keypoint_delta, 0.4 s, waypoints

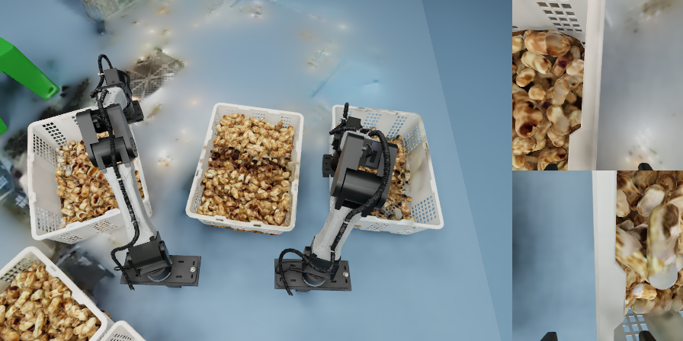R 287 880 479, 10 99 11, 99 -9 -12, 48. L -439 874 691, -24 91 33, 90 8 44, 47. Camera 1075, 2 87 49, 100 -2 0

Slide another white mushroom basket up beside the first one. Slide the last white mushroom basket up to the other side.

R505496498501501510510497509 L493509507504502500494499501
